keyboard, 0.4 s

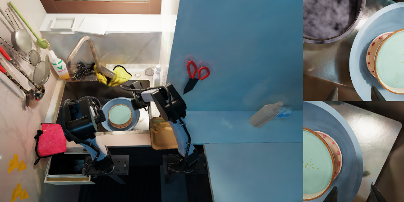R -65 987 539, -22 94 25, 91 11 41, 41. L -294 971 435, -2 94 34, 91 -12 40, 42. Camera 1134, 2 86 51, 100 -3 0

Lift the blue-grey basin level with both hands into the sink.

R> a5 r41 s8 L> r41 s4
